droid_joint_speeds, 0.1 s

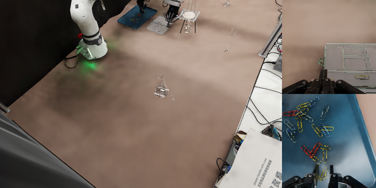R joints 41 46 49 -116 -51 136 -124, 0 48 22, 0 -1 -100, -91 42 -1, 24. L joints -68 34 6 -118 -112 159 134, 300 -39 28, 0 -64 -77, -100 1 0, 2. Camera 845 -1142 900, -36 44 -82, 83 55 -7

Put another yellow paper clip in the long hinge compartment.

[0.01, -0.01, -0.01, 0.00, 0.01, 0.01, 0.00, 0.73, 0.00, 0.00, 0.00, 0.00, 0.00, 0.00, 0.00, 1.00]
